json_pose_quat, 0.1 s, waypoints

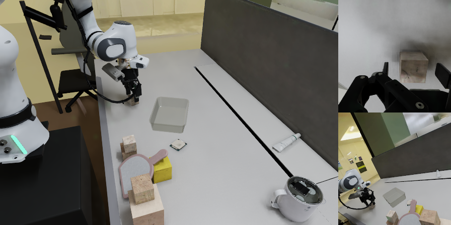R 394 250 34, 0 -1 -100, -30 95 -1, 78. Camera 283 -641 607, 25 76 -60, 95 -31 1
{"arm": {"position": [0.394, 0.250, 0.034], "rotation": [0.001, 0.151, -0.988, 0.003], "gripper": 0.078}}

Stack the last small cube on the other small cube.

{"arm": {"position": [0.395, 0.253, 0.032], "rotation": [0.002, 0.150, -0.989, 0.000]}}
